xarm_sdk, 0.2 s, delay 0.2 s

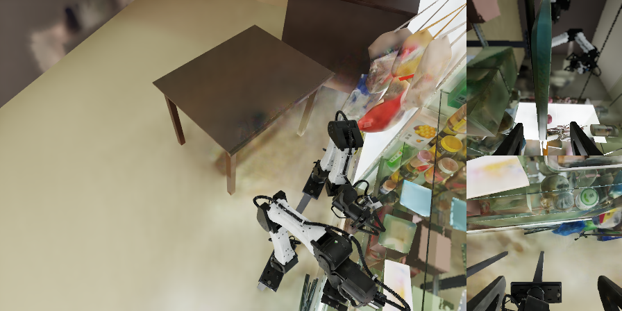R 191 -277 416, 46 -1 -89, -1 -100 1, 94. L 278 33 276, 98 -21 -3, 4 2 100, 48. Camera -51 -518 1315, -27 46 -85, 86 51 0
right.set_servo_cartesian([191.1, -276.6, 415.6, 179.6, -27.2, -0.6])
right.set_gripper_position(850)
left.set_servo_cartesian([278.1, 33.1, 275.8, 91.9, 1.5, 78.0])
left.set_gripper_position(433)

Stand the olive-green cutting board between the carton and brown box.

left.set_servo_cartesian([289.7, 30.2, 268.9, 90.9, -0.8, 76.7])
left.set_gripper_position(435)
